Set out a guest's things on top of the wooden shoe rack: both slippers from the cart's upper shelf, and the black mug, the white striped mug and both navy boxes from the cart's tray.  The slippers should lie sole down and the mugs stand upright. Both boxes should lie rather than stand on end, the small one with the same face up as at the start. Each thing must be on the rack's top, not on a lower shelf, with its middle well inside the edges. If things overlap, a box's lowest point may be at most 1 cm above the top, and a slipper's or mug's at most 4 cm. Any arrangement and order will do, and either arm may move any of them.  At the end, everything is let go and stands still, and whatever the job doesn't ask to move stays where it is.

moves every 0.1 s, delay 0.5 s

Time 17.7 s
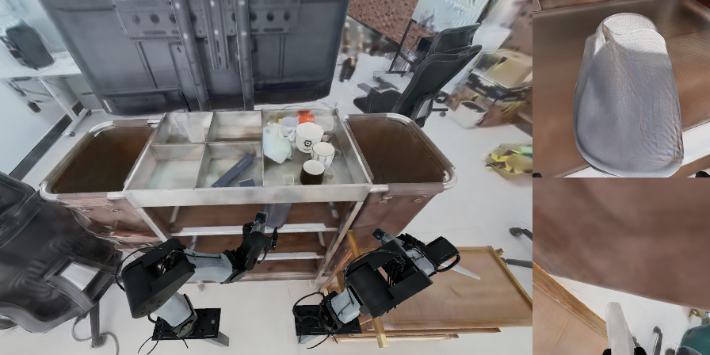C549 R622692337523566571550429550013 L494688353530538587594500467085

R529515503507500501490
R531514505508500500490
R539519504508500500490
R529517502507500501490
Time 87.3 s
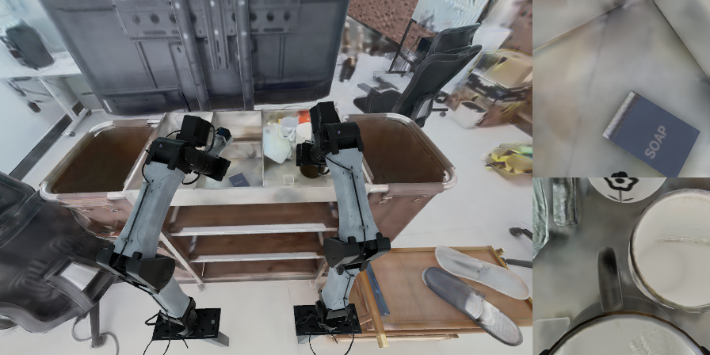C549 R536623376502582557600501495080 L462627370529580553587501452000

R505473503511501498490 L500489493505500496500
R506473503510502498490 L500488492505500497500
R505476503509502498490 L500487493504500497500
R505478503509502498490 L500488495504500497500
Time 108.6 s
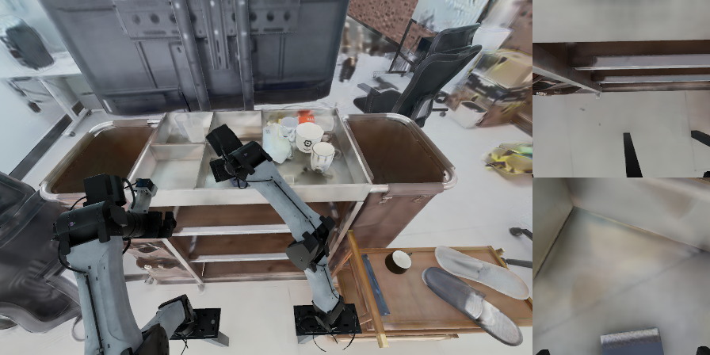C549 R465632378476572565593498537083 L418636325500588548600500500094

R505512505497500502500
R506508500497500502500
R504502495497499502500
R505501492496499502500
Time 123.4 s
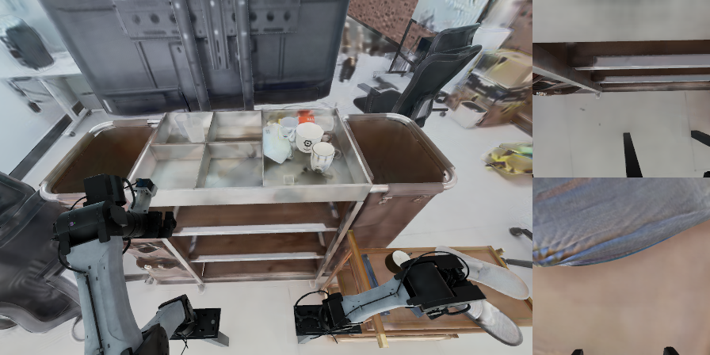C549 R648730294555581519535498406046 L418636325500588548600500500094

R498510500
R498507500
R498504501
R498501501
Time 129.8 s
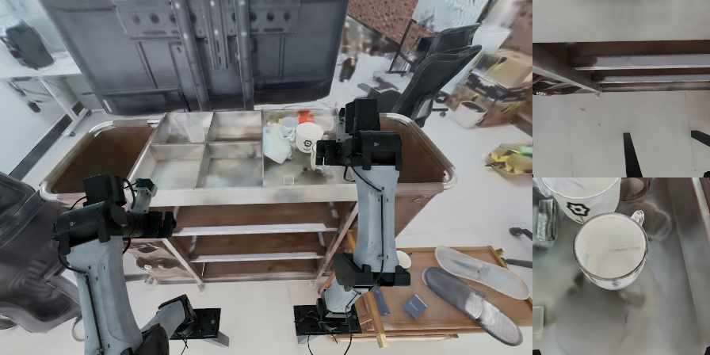C549 R548610368504572569600501493092 L418636325500588548600500500094

R496491507504500499500
R497493505503500500500
R498493503503500500500
R498492500503500500500
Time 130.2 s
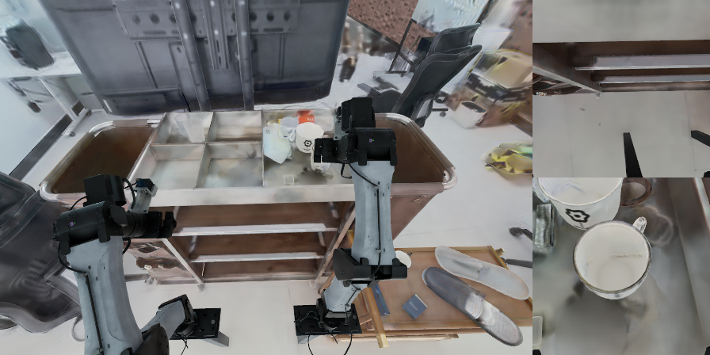C549 R548611372505572569600501493092 L418636325500588548600500500094

R498490499504500500500
R498490499504500500500
R498490499504500500500
R498491498503500500500
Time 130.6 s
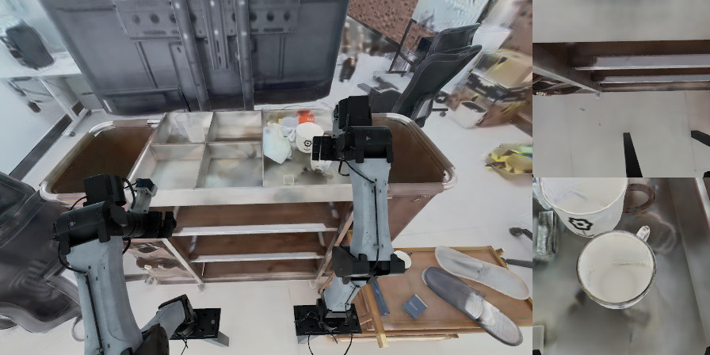C549 R547611374505572569600500493092 L418636325500588548600500500094

R499492497
R500494497
R500498498
R500498498
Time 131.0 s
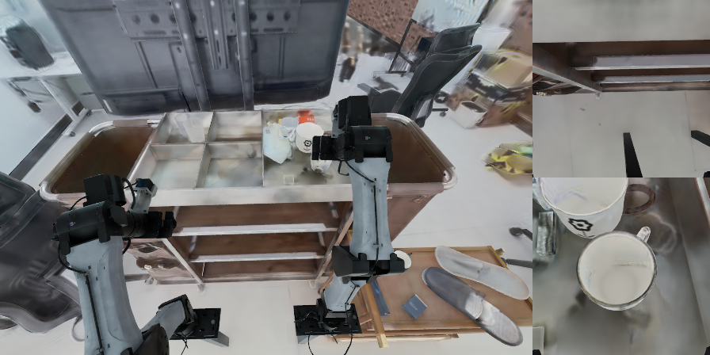C549 R547611374505571570600500493092 L418636325500588548600500500094

R500498498
R500498498
hold
hold
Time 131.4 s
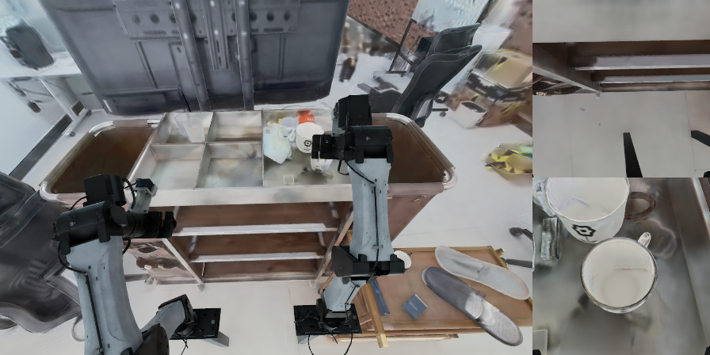C549 R547609374505570571600501493092 L418636325500588548600500500094

R500501498
R500501498
hold
hold
hold
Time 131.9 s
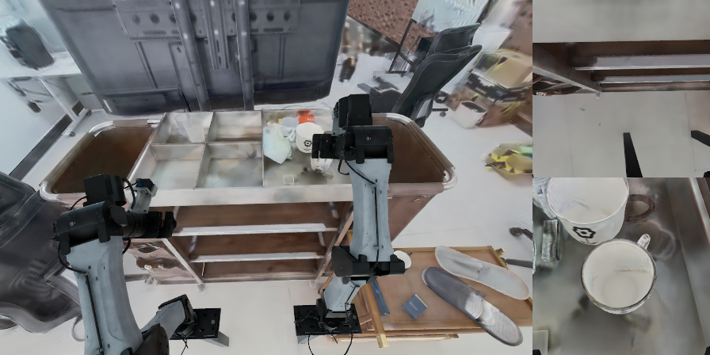C549 R547608374505569572600501493092 L418636325500588548600500500094

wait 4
R500502501
R501514509498497500500
R501525518496495500500
R502533527495493500500
R502532534497491500500
R502534536496492500500
R501540537494494500500
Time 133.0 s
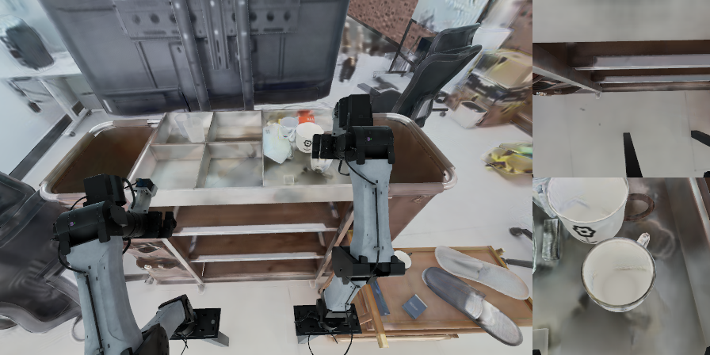C549 R547609373505570571600500493092 L418636325500588548600500500094

R499536536494496501500
R500532534494497501500
R500524532496498501500
R500517531
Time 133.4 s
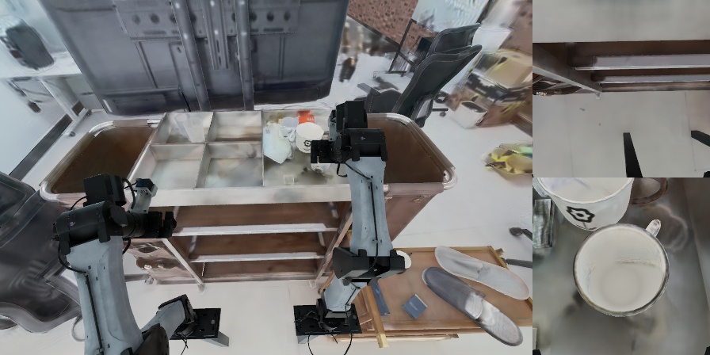C549 R547619378501575566600500498092 L418636325500588548600500500094

R500510526499498501500
R500507523
R500506517
R500509509
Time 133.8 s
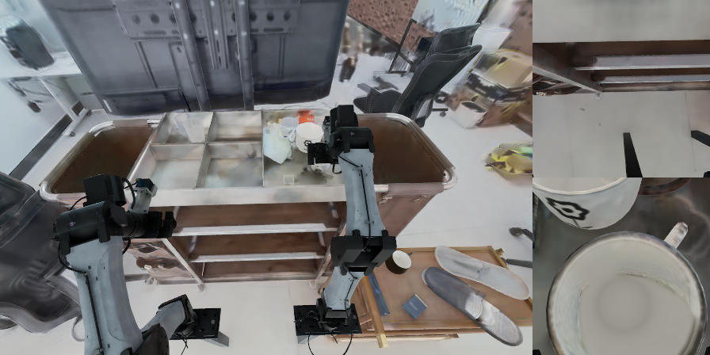C549 R547630387500581559600500500092 L418636325500588548600500500094

R500508506
R500507505
R500507505
R500507505
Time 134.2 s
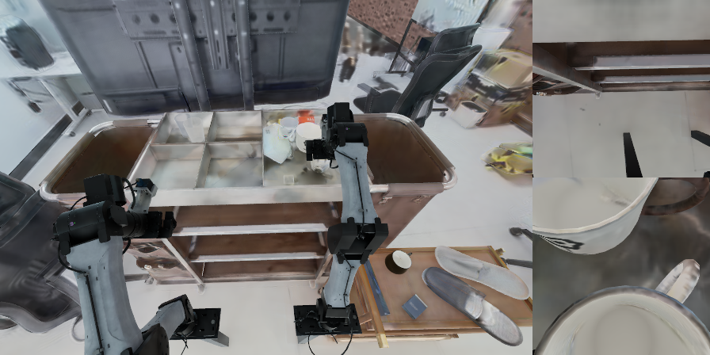C549 R547631393500580560600500500092 L418636325500588548600500500094

R499507505
R500506503
R501502502
hold
R501499500500501500460
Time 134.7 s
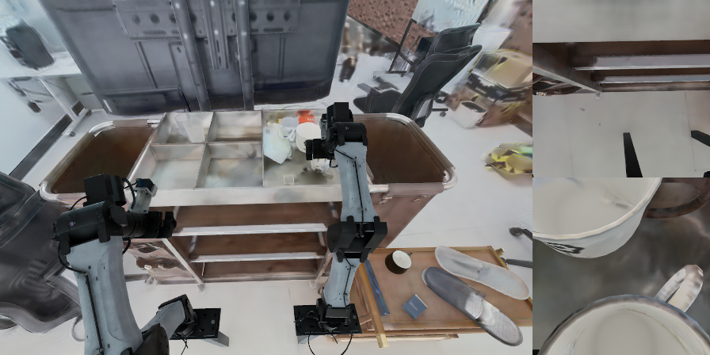C549 R547632393499580560600500501092 L418636325500588548600500500094

R501500500500501499460
R500501499500500500476
R500501500500500500476
R500501500500501500476
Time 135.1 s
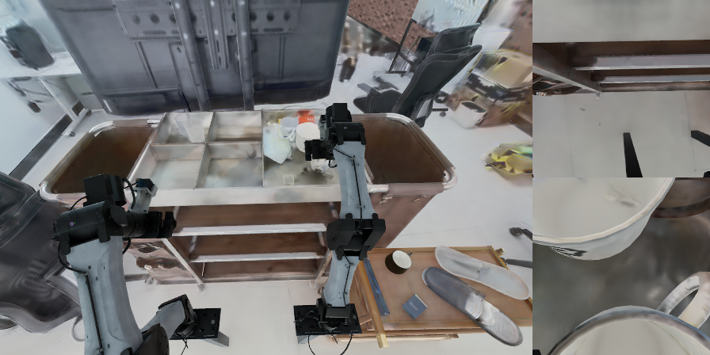C549 R547633394498581559600501502093 L418636325500588548600500500094

R500489500
R500476500502501500490
R501458500510500499490
R501442498520500499490
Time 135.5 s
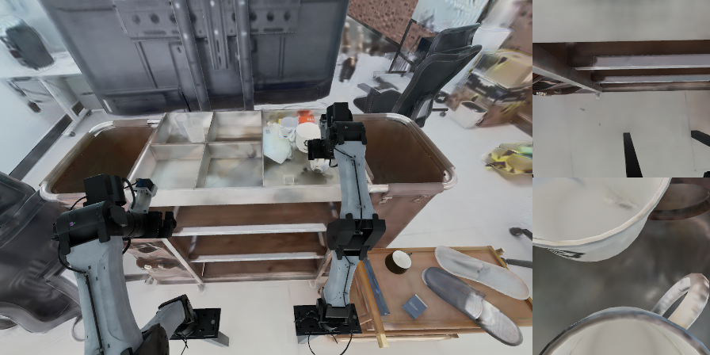C549 R547633394498581559600501502077 L418636325500588548600500500094

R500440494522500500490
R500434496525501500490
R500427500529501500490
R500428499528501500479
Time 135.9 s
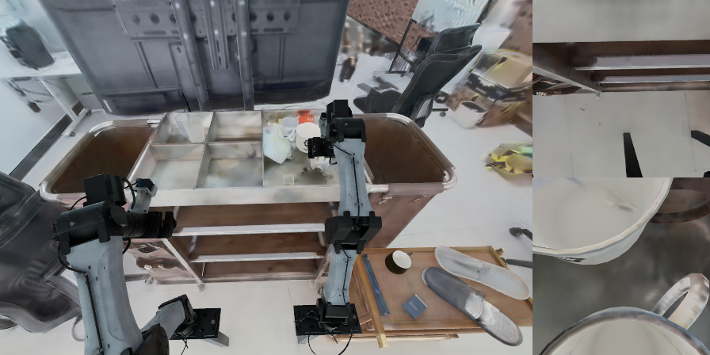C549 R547630396498581559600501502077 L418636325500588548600500500094

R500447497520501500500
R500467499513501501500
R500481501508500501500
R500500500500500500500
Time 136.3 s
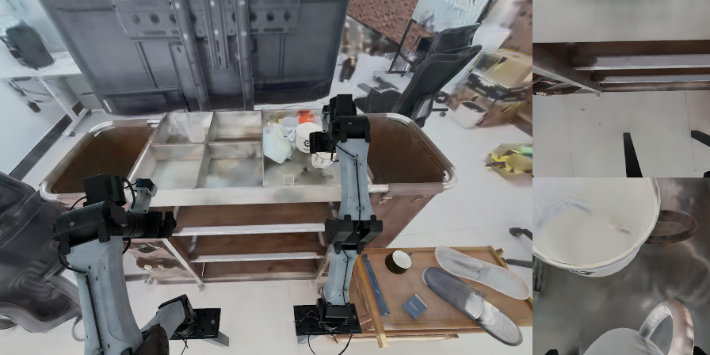C549 R547620396498572569600500503055 L418636325500588548600500500094

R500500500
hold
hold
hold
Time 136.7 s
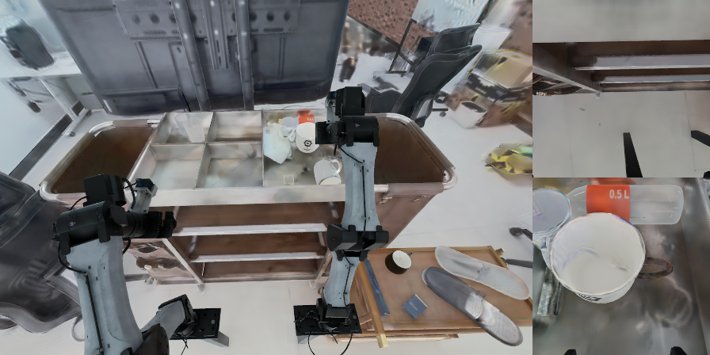C549 R547610395498563578600499502054 L418636325500588548600500500094

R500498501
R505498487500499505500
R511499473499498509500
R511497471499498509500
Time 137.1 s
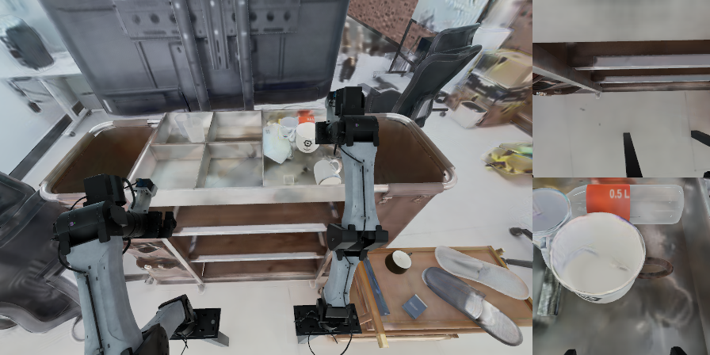C549 R547611395498564577600500502054 L418636325500588548600500500094

R509484464503497511500
R504481460504495512500
R504488453502494515500
R506491452500494515500
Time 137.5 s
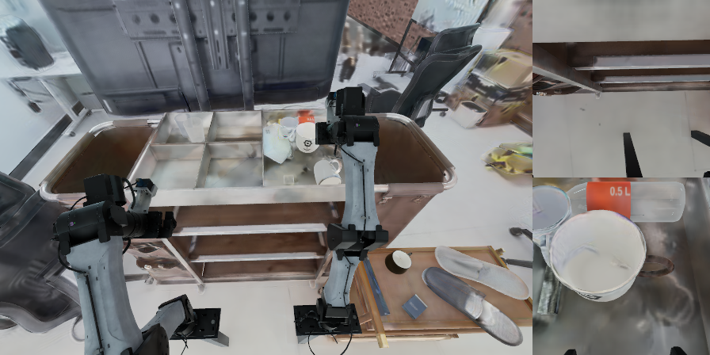C549 R549615393496567574600503502054 L418636325500588548600500500094

R503494455500493514500
R498496461499492513500
R494499466499492512500
R493498471499493510500
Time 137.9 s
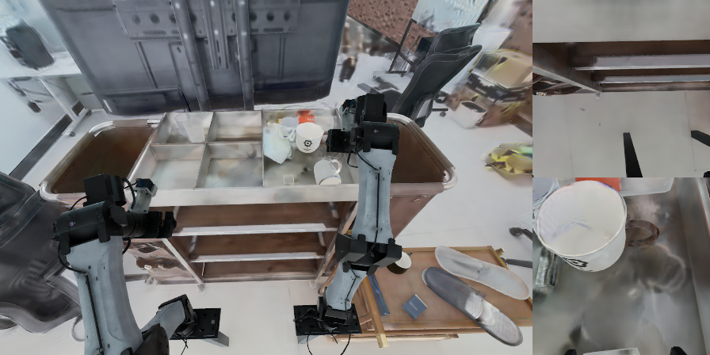C549 R555613383489567574599515501054 L418636325500588548600500500094

R492499474500493508500
R492497477500494507500
R492497479501495506500
R492496482501495505500
